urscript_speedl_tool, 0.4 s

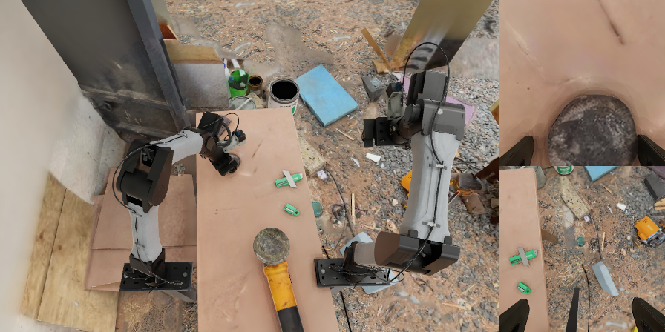R 324 656 450, -1 89 46, 100 1 1, 92. L -104 953 557, 33 92 21, 55 -1 -84, 91. Camera 967, -2 87 49, 100 2 0

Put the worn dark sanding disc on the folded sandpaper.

speedl(in_tool([0.000, 0.000, 0.000, 0.00, 0.00, 0.00]), a=5) # right
rq_move(0) # right
speedl(in_tool([0.001, 0.003, 0.003, 0.00, 0.00, -0.01]), a=5) # left
rq_move(110) # left
